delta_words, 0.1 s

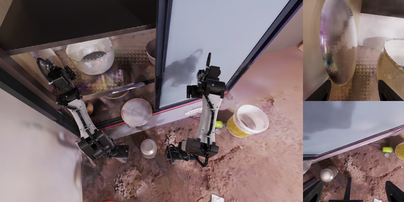R 256 633 437, 3 87 49, 100 -1 -4, 94. L -500 528 515, -60 9 79, 79 -9 61, 69. Camera 1393, 0 85 52, 100 0 0

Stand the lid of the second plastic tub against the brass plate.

R right 0 open 1 L right 19 up 23 near 32 tipaway 1 ccw 6 open 1
